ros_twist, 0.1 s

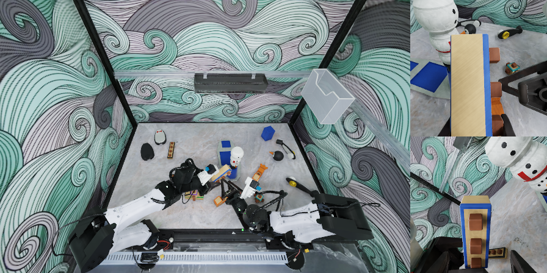R 189 -31 187, 91 41 1, 24 -51 -83, 59. L 209 17 167, 38 -82 -42, -91 -42 0, 43. Camera -138 68 869, 66 -1 -75, 0 -100 0

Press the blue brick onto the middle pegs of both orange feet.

right_twist: {linear: {x: 0.023, y: 0.007, z: 0.007}, angular: {x: 0.00, y: 0.00, z: 0.00}}
right_gripper: {position: 0.058}
left_twist: {linear: {x: -0.002, y: -0.005, z: 0.007}, angular: {x: -0.01, y: -0.01, z: -0.04}}
left_gripper: {position: 0.000}
